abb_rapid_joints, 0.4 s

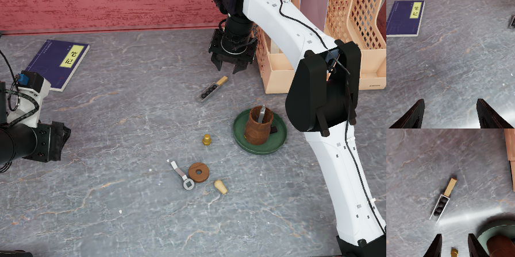R joints 22 144 144 -82 -1 40, 473 -110 102, 13 7 -99, -31 -95 -11, 31. L joints -6 50 40 -36 6 6, 264 261 164, 67 -18 -72, -25 -97 0, 65. Camera -117 4 714, 56 -3 -83, -5 -100 0
T_ROB_R: MoveAbsJ [21.8,144.1,144.3,-82.2,-1.4,40.4], vmax, fine, tool0;
T_ROB_R: g_MoveTo 30.6;
T_ROB_L: MoveAbsJ [-6.1,49.6,39.7,-36.4,5.8,6.0], vmax, fine, tool0;
T_ROB_L: g_MoveTo 64.5;

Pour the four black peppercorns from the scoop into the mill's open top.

T_ROB_R: MoveAbsJ [22.9,148.6,143.6,-75.9,1.5,69.0], vmax, fine, tool0;
T_ROB_R: g_MoveTo 29.7;
T_ROB_L: g_MoveTo 63.3;
